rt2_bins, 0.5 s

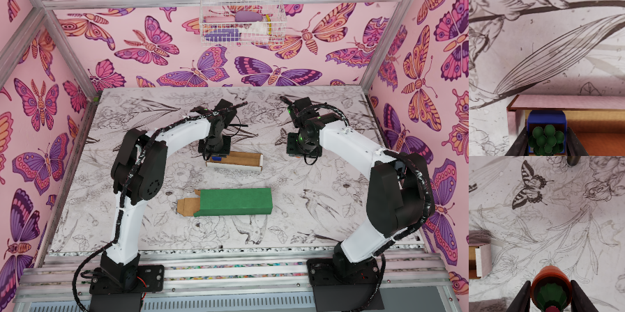R 351 -219 113, 36 -6 -93, -16 -99 0, 35. L 395 51 45, 21 -4 -98, -13 -99 1, 34. Camera -156 9 877, 54 -2 -84, -4 -100 0

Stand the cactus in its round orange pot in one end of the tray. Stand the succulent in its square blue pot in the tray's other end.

0 128 128 128 128 128 128 186 129 127 128 127 127 129 192
